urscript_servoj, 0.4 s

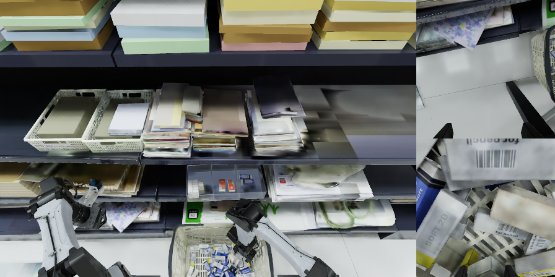R joints 43 182 71 20 5 -98, 192 -146 -384, 5 -7 -100, 63 78 -2, 34. L joints 40 73 58 -68 10 49, 192 430 125, 21 -5 -98, -18 -98 1, 62. Camera -83 35 882, 65 0 -76, 0 -100 0
servoj([0.7570, 3.1690, 1.2372, 0.3481, 0.0833, -1.7082]) # right
rq_move(163) # right
servoj([0.6931, 1.2660, 1.0132, -1.1899, 0.1768, 0.8589]) # left
rq_move(87) # left

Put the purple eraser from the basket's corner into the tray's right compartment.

servoj([0.8296, 2.9201, 1.0462, 0.2828, 0.0947, -1.6284]) # right
rq_move(216) # right
rq_move(89) # left
